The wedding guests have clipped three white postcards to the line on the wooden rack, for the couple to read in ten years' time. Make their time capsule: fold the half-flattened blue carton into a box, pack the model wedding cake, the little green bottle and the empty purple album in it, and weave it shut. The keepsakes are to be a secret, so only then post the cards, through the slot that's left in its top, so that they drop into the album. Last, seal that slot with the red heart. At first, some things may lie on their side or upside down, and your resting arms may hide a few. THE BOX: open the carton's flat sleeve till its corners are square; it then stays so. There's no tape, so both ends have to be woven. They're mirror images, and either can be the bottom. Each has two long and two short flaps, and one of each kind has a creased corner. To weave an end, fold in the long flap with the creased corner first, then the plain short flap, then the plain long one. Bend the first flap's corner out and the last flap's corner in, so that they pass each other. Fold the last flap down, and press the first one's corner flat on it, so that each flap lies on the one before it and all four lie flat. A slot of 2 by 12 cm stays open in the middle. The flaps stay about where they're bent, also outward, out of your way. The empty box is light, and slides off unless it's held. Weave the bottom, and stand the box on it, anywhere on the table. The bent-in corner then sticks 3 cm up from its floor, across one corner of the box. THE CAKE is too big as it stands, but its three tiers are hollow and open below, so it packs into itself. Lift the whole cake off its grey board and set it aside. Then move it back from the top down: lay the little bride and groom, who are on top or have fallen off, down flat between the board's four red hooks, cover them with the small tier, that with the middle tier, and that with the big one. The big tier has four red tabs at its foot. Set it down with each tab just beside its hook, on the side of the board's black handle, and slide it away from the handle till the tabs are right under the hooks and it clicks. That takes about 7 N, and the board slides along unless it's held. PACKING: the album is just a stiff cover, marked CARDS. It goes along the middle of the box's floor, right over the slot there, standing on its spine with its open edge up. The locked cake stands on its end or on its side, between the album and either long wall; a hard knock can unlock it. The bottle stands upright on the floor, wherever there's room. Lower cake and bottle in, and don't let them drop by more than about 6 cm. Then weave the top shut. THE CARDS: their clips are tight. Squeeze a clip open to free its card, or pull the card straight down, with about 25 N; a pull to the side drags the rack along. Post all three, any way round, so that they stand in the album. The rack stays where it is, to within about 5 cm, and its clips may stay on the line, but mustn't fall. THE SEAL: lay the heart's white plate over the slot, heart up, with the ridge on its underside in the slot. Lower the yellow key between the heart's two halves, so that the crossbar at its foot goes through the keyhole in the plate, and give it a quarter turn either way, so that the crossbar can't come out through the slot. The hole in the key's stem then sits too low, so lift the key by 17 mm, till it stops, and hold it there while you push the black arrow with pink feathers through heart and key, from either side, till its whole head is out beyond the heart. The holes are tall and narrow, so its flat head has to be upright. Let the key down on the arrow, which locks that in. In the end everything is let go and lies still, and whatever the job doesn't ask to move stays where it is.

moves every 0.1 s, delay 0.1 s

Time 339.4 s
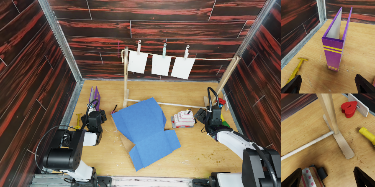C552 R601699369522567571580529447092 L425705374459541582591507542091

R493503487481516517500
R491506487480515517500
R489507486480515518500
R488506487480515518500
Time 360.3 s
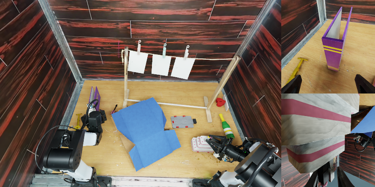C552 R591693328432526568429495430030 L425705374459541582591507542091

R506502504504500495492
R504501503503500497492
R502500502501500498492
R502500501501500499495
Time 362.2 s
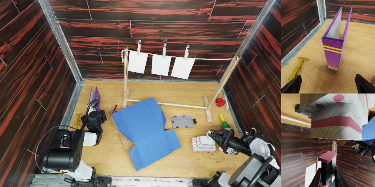C552 R592687335434544561434507425024 L425705374459541582591507542091

R499511526490494475500
R500513526491494474500
R501517526491495473500
R501521526491495473500
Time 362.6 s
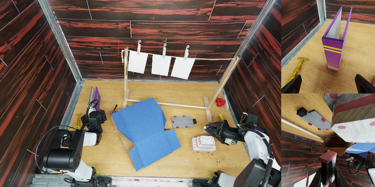C552 R589689342441564548446513417024 L425705374459541582591507542091

R500523524492495473500
R500524523492495473500
R500524522493495473500
R499523522493494473500
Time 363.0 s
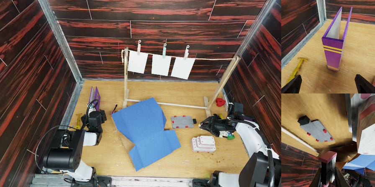C552 R585695347454581535459515410024 L425705374459541582591507542091

R498522521493494473500
R497521520493494472500
R497520518492494472500
R497520515491494472500
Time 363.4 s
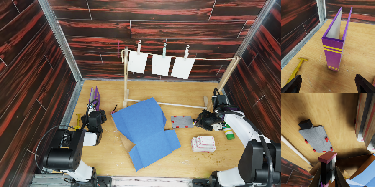C552 R581700353471593524473516405024 L425705374459541582591507542091

R498519515491494472500
R498518513490493472500
R499516513490493472500
R500515513490492471500
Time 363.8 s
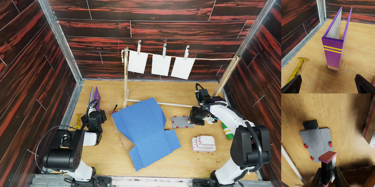C552 R576705360491599513487512402024 L425705374459541582591507542091

R501514512490492471500
R501513511490492470500
R502512509492494476500
R503511506495496482500
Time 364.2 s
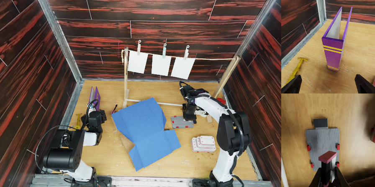C552 R572708366513599505499506400024 L425705374459541582591507542091

R505510504497498487500
R504508504498498489500
R501509505499498491500
R500509504499498492500
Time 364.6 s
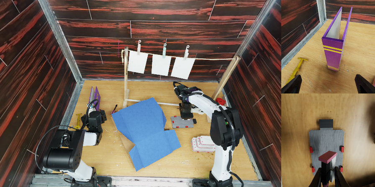C552 R572710368519598504501504400024 L425705374459541582591507542091

R500511502499498493500
R501511502498499493500
R501512501498499494500
R501510501498499494500
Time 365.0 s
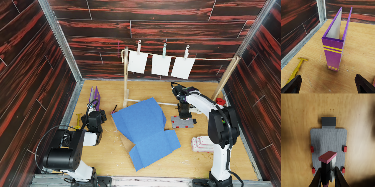C552 R571712369521598503502503400024 L425705374459541582591507542091

R502507499499499495500
R503505499499499495500
R503505499499499495500
R503505499500499495500
R503505499500499495500
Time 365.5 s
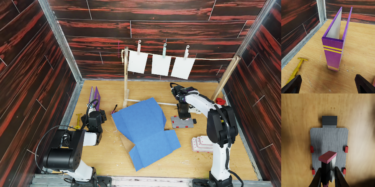C552 R571712369522598503503502400024 L425705374459541582591507542091

R503505499499499495500
R503505499499500497500
R503504499
hold
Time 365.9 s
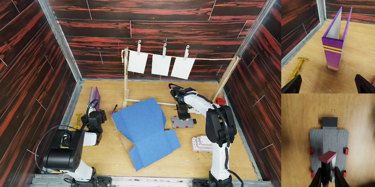C552 R571714369525597502504501400024 L425705374459541582591507542091

hold
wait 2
R503509498499502501500
R506517497499503502500
R507521496499503502500
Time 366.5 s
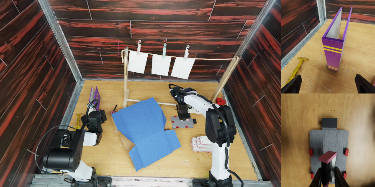C552 R572715368526597502503501400023 L425705374459541582591507542091

R504522498500503503500
R501519502501502503500
R498516503502502504500
R497515503501501503500
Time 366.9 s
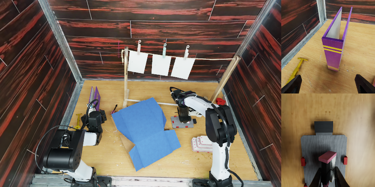C552 R574720367526597501501500400023 L425705374459541582591507542091

R497515502500501503500
R497513502500501503500
R498511501500501503506
R498508500
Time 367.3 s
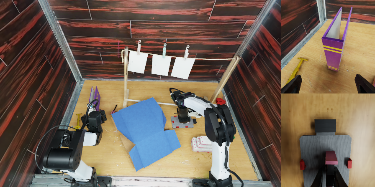C552 R574722367526597501501501400018 L425705374459541582591507542091

R500500500500500500506
R500500500500500500506
hold
R501500500500500500506
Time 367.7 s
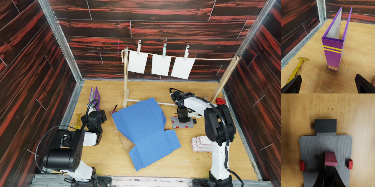C552 R574722368526597502501501400014 L425705374459541582591507542091

hold
R499498503500499500500
R497496507500497500500
R495496510500496500500
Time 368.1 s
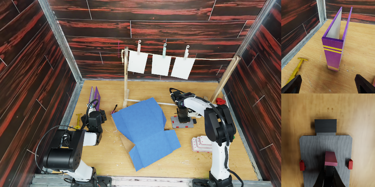C552 R574722368526597502501501400014 L425705374459541582591507542091

R495497512500495500500
R496499510499494500500
R496500509499494500500
R496500507499494500500
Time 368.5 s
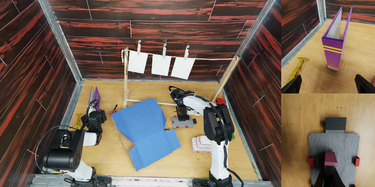C552 R572721371525597503504502400014 L425705374459541582591507542091

R496502506499495500500
R496505505499495500500
R496505504499496500500
R497503504500497500500
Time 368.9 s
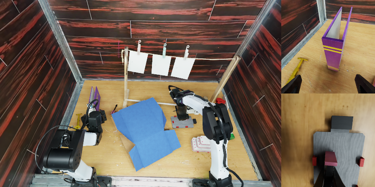C552 R572722372525597503507501400014 L425705374459541582591507542091

R497500504500497500514
R497500504501497500511
R497500504501498500506
R497501504
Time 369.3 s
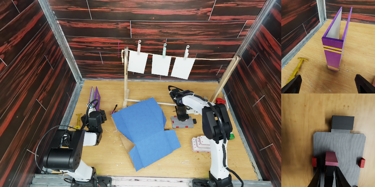C552 R572722372526597503507501400026 L425705374459541582591507542091

R496501503
R497501503
R498500502
R498500502
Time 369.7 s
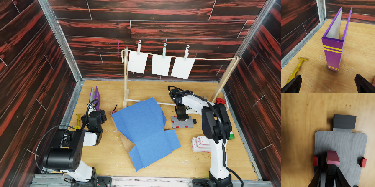C552 R572722373526597503509501400025 L425705374459541582591507542091

hold
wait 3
R502494500
R505488500
R506485500
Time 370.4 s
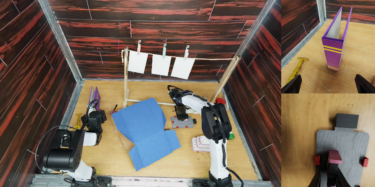C552 R571722374526597504509502400025 L425705374459541582591507542091

R507483498
R507485495
R506487493
R506488490
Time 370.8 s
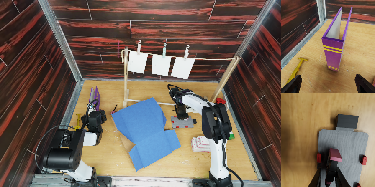C552 R571721374526597504510501400025 L425705374459541582591507542091

R506488487
R505488488
R504486490
R504486491
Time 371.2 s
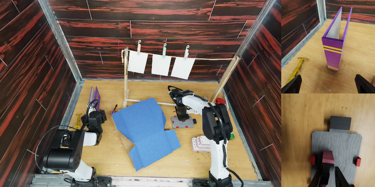C552 R572721371526596502510500400025 L425705374459541582591507542091

R504487490
R504488490
R503488490
R502489491
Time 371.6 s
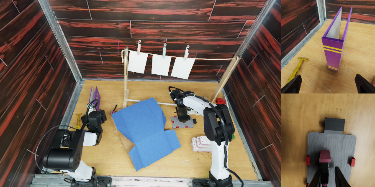C552 R573721369527596502510499400025 L425705374459541582591507542091

R501488494
R500488496
R501488497
R501489497
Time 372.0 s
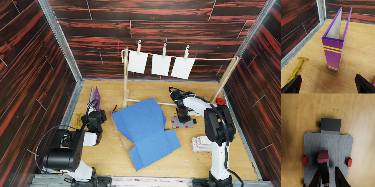C552 R573721368526596502510499401025 L425705374459541582591507542091

R501489497
R501490498
R500494498
R500499498
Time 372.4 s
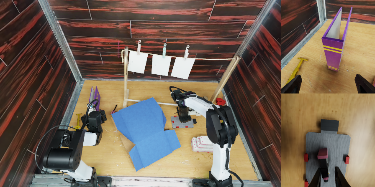C552 R573717368526597505509503400025 L425705374459541582591507542091

R501502498
R500502498
R500502498
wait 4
R501501502499496500500
R503502505500493500500
R503502507500491500500
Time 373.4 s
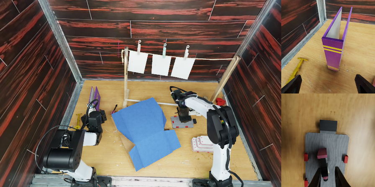C552 R573718367526597505510502401025 L425705374459541582591507542091

R503504507500493500500
R503504506501495500500
R502504505501496500500
R502504504
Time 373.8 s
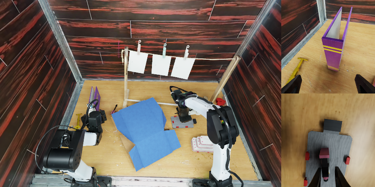C552 R573718368525597506516502401025 L425705374459541582591507542091

R502502505501498500495
R502501505501499500495
R502501504501499500492
R502501504501499500492
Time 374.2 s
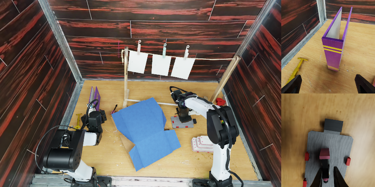C552 R573719368525597506517502401018 L425705374459541582591507542091

R502501503500499500492
R503501502500500500494
R502501501500500500495
R501501501500500500495
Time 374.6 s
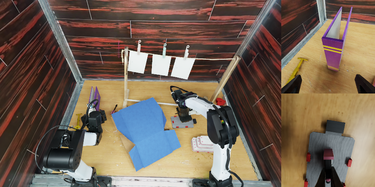C552 R574719369525597507517502402010 L425705374459541582591507542091

R500501501500500500495
R500501500500500500495
R499501500500500500506
hold
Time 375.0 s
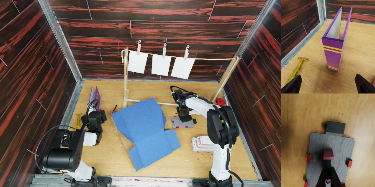C552 R574719369525597507517502402010 L425705374459541582591507542091

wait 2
R500495500502500500500
R500490501504501500500
R499490501512503501500
R499491501520504502500
R499491503526505502500
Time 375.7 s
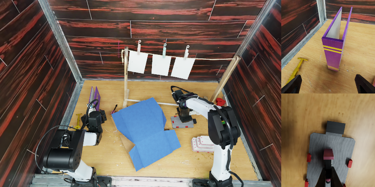C552 R574718368524596513516509402010 L425705374459541582591507542091

R496491507528506503500
R494491513530506503500
R494492515531507504500
R494492515532507505500
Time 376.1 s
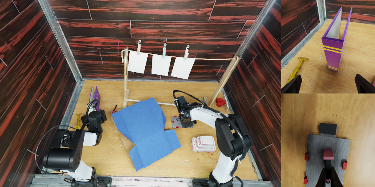C552 R575718365525591533513531406010 L425705374459541582591507542091

R493492516533507505500
R492492518533507506500
R492492519534507507500
R492492519531507507500
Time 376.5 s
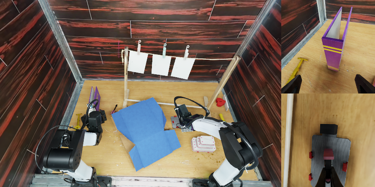C552 R575718366526579555508555417010 L425705374459541582591507542091

R492492516528506507500
R492493514520504506500
R493494512513503505500
R494497511509502504500
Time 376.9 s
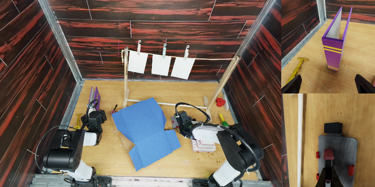C552 R574718367526568568503570429010 L425705374459541582591507542091

R496500508506501502500
R497502505505501501500
R498501504504501501500
R498500503503501501500
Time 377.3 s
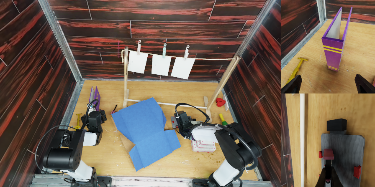C552 R573718369525566571501573432010 L425705374459541582591507542091

R498500502502501501515
R498500501502501500515
R498500501502501500510
R498500502
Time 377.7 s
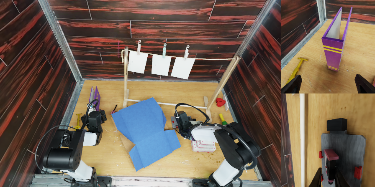C552 R573718369525566571501573432024 L425705374459541582591507542091

R499499502
hold
hold
hold
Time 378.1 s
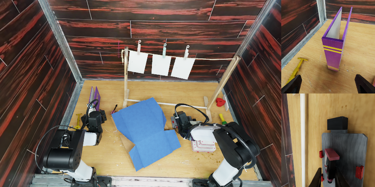C552 R573718370526565572500574433024 L425705374459541582591507542091

hold
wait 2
R500499496
R500498493
R501496490
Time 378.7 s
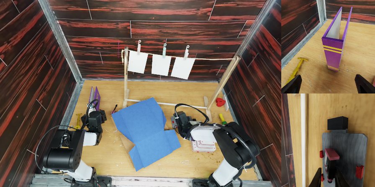C552 R573719369526565571501574433024 L425705374459541582591507542091

R501493491
R501491493
R501487493
R502484491
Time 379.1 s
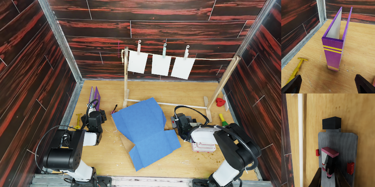C552 R572718367526565571501574432024 L425705374459541582591507542091

R502486492
R502490495
R502495496
R502496497
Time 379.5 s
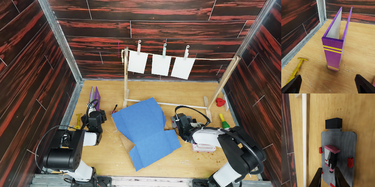C552 R572716365526564572501574433024 L425705374459541582591507542091

R502496497
R502496498
R501495499
R501496500
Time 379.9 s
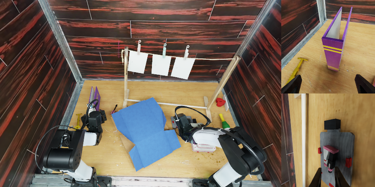C552 R573715365526565572501574433024 L425705374459541582591507542091

R501498500
hold
hold
hold
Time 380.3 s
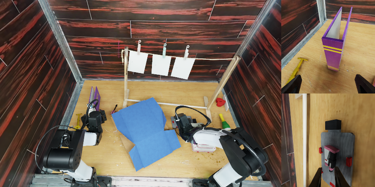C552 R573715364526565572501574433024 L425705374459541582591507542091

R504497493495499499500
R507495486490499497500
R507487478484497499500
R504481474479495502500
R506477471476495506500
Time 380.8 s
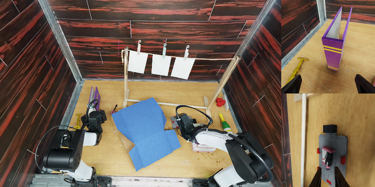C552 R575710360526571566503567426024 L425705374459541582591507542091

R508478467473494507500
R511482462470493507520
R511484459468492507520
R511484456468492507526
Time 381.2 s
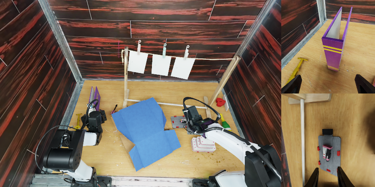C552 R579700353519584550499552414044 L425705374459541582591507542091

R511483455469491508516
R513483453470491509517
R515484453471490509510
R508490462477491507505
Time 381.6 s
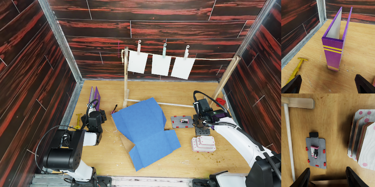C552 R586694343512595528499529404068 L425705374459541582591507542091

R506492465480491507500
R505492469482492507500
R506490473484493508500
R506490477487494507500
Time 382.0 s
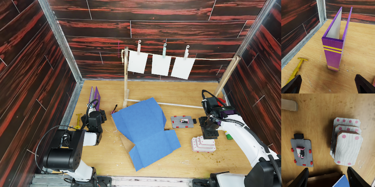C552 R590692335507599513502513401069 L425705374459541582591507541091

R505495484490495506500
R504498490493497506500
R504499496496499505500
R503499499497499505500
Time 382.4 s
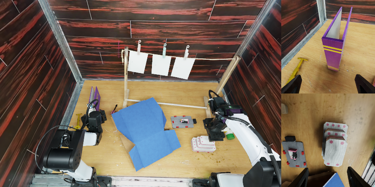C552 R593691332504600507503507400069 L425705374459541582591507541091

R499499500498499504500
R499501498497499504500
R498503496496500504500
R499504495495501504500
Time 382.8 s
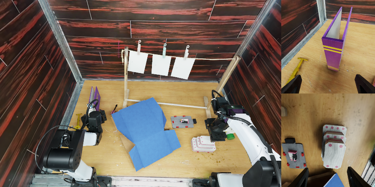C552 R595691331504600507502506400069 L425705374459541582591507541091

R498504495495500504500
R497504495495499504500
R496504496496499504500
R495504496496499504500
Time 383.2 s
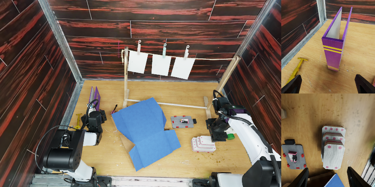C552 R596691331504600506502506400069 L425705374459541582591507541091

R495504496496499504500
R495504496496499503500
R496504497496500503500
R497503498497500502500
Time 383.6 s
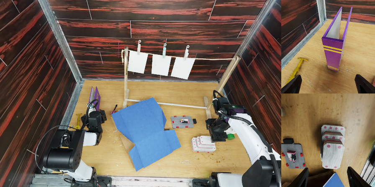C552 R595692331502600504502504400069 L425705374459541582591507541091

R498501499
hold
hold
hold
